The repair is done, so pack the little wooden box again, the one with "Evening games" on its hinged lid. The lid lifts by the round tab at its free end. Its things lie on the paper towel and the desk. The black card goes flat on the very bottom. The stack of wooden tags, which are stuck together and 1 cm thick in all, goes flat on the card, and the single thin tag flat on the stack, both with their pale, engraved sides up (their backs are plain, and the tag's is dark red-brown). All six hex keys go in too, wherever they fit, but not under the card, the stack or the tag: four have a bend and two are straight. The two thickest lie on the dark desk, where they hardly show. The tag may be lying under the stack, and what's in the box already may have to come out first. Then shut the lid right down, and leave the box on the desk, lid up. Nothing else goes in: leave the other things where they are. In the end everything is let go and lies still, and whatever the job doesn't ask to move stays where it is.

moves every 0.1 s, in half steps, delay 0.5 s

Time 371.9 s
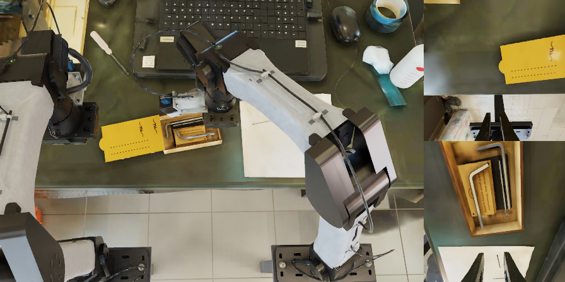C571 R512691327499600502496498600024 L443681312500600500600500502012

R563482485504522502500
R561482485504522502500
R570486481504522502500
R584486476502526502500
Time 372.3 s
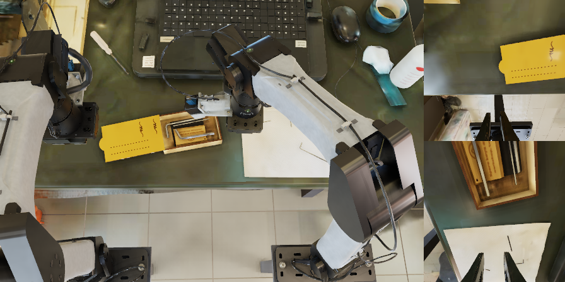C571 R524690324501600500506500600024 L443681312500600500600500502012

R563484483504520502500
R562486481504516502500
R570490475504516500500
R582490472504520500500
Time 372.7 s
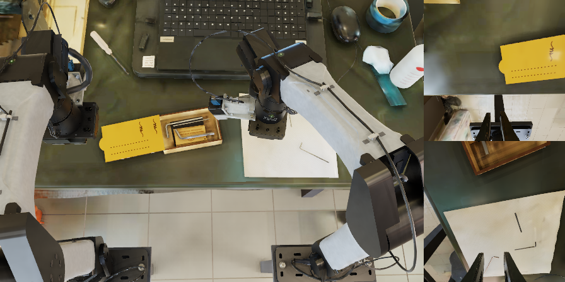C571 R535690321502600499517501599024 L443681312500600500600500502012

R562488479504514500500
R549502484504512500500
R541514485504510502500
R541520485504512502500
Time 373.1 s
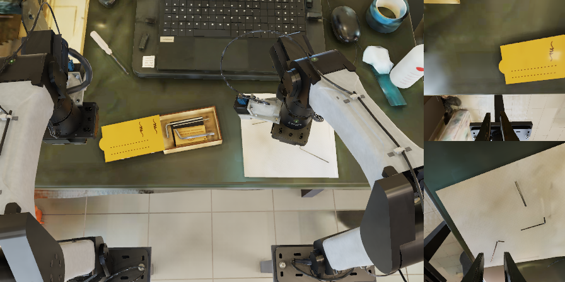C571 R547690318501600498529501596024 L443681312500600500600500502012

R535514489506510502500
R525506492506506502500
R514504495506504500500
R508506499506504500500
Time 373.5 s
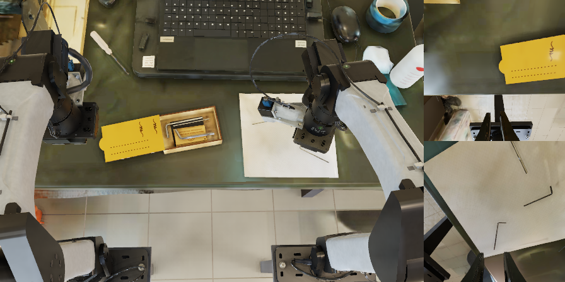C571 R557691315501600497538502593024 L443681312500600500600500502012

R508508499506504500500
R508508499506506500500
R510508497504506500500
R510510497504506502500
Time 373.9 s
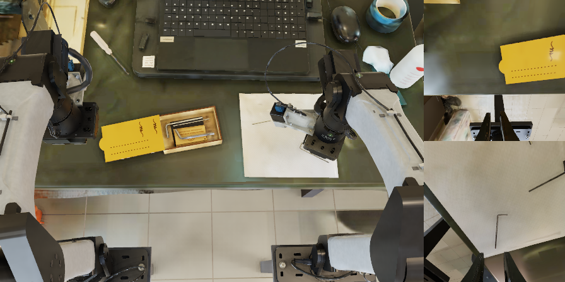C571 R562695313501600497542502591024 L443681312500600500600500502012

R508506499504506502500
R506502498
hold
hold
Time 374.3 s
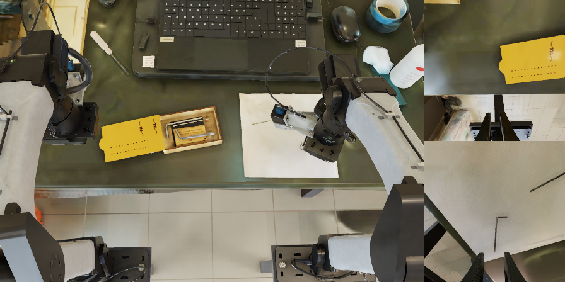C571 R562698313501600498543501590024 L443681312500600500600500502012

hold
hold
hold
R498496500
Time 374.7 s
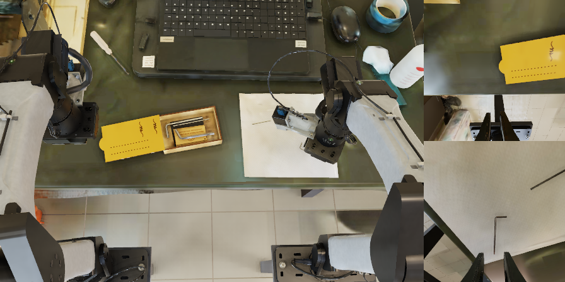C571 R563699313501600498544501590024 L443681312500600500600500502012

R498494500
R498494502
R498496502
R496496502
R496496502
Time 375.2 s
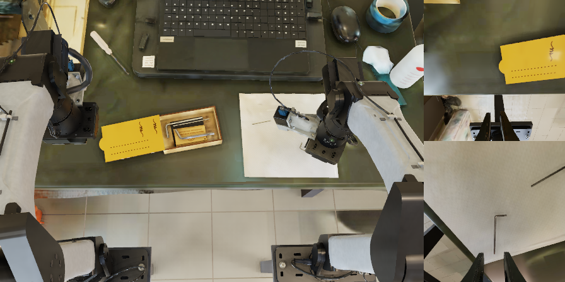C571 R564699312501600498545501589024 L443681312500600500600500502012

R496496502
R496496502
R496496502
R498496502
R498498500
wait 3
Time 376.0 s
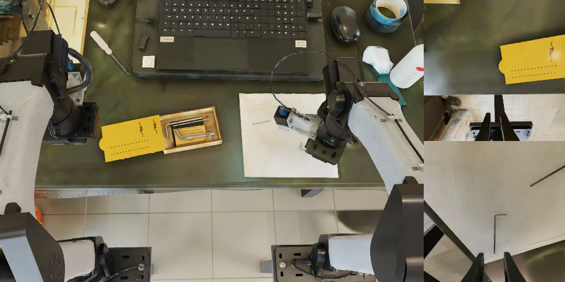C571 R564699312501600499545501589024 L443681312500600500600500502012

hold
R500520500
R500534502
R498542496496502500500
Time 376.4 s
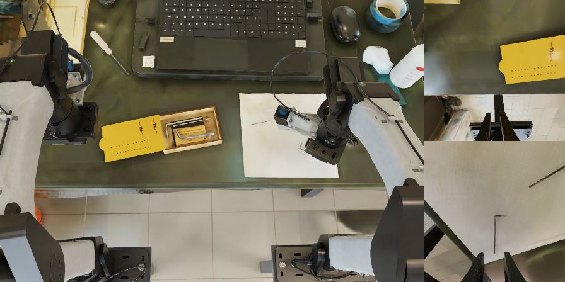C571 R564699313500600499545500589024 L443681312500600500600500502012

R498532494494502500500
R499532492492502499500
R498530494494502500500
R498528494494502500500
R499526488490502499500
R501526488488502499500
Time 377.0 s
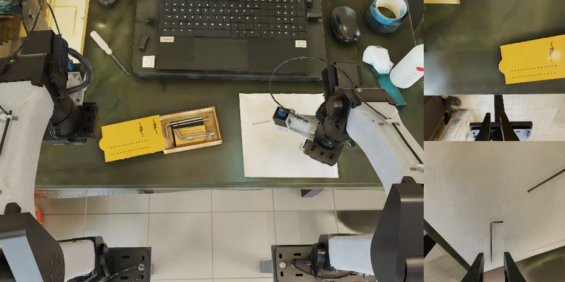C571 R564702314500600503545498589024 L443681312500600500600500502012

R501522490488502499500
R499522490490502499500
R499520490490502499500
R499522488488502499500
